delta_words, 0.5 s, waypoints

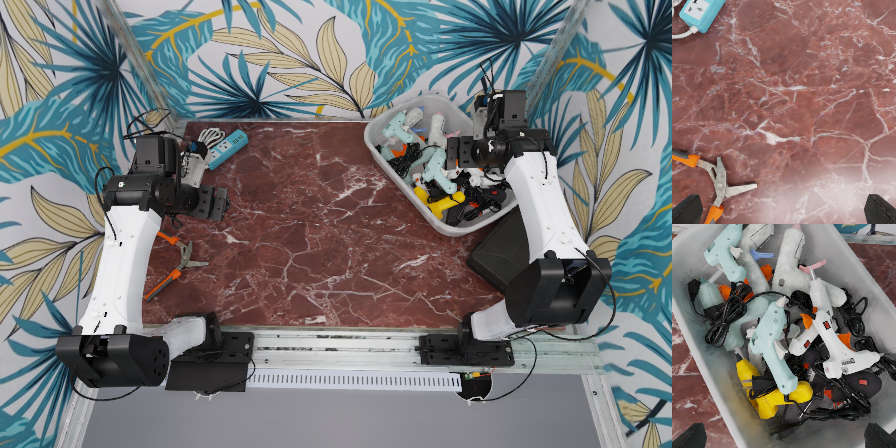R 296 668 553, -1 80 60, 100 0 3, 92. L -295 678 440, 11 86 50, 98 0 -22, 91. Camera 928, -1 87 49, 100 2 0

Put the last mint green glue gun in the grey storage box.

R right 3 up 13 away 5 tipaway 4 cw 2 open 1 L right 0 open 1
